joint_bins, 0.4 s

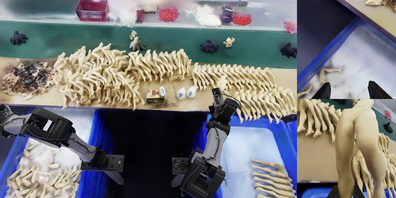R joints -29 51 27 -4 -5 -41, 285 -366 161, 81 -35 -47, -5 -84 54, 20. L joints 78 102 70 -23 21 29, 150 655 104, 46 45 -77, 68 -74 -2, 50. Camera -192 -5 951, 52 1 -85, 4 -100 1

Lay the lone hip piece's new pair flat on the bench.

108 143 132 131 120 136 0 145 141 124 144 130 146 138
